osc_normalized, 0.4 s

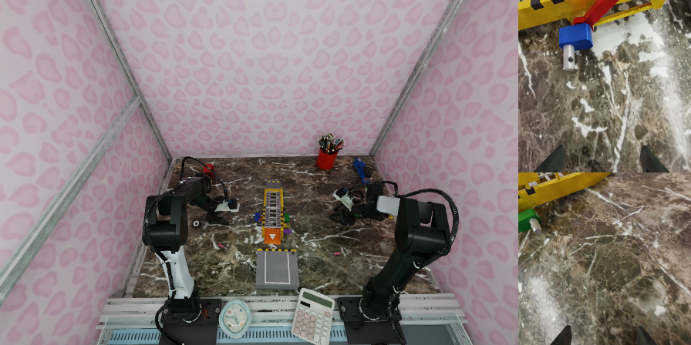R 355 -261 37, 32 67 -67, 78 -58 -22, 55. L 335 201 55, -6 -59 -81, -99 14 -3, 62. Camera -122 59 876, 65 1 -76, -1 -100 -2

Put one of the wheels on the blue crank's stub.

[0.062, -0.278, 0.003, -0.148, 0.153, -0.238, -0.20, -0.006, 0.178, 0.001, 0.317, -0.042, -0.012, -0.36]
